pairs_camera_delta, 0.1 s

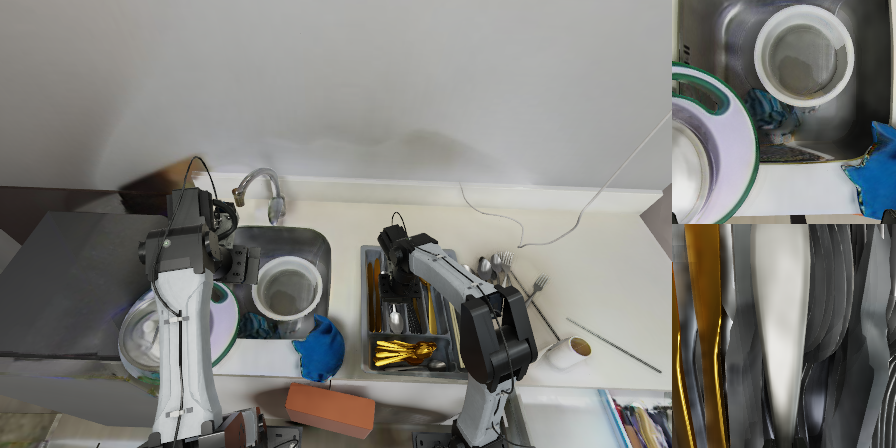R 155 206 889, -3 63 78, 100 1 4, 9. L -211 88 669, 0 23 97, 100 4 -1, 92. Camera 877, 3 -63 -78

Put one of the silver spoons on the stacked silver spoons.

R: position x=+1 y=-1 z=+0 rotation rx=+0.3 ry=+0.4 rz=-0.1 grip=-9 | L: position x=+0 y=+0 z=+0 rotation rx=+0.1 ry=+0.0 rz=+0.0
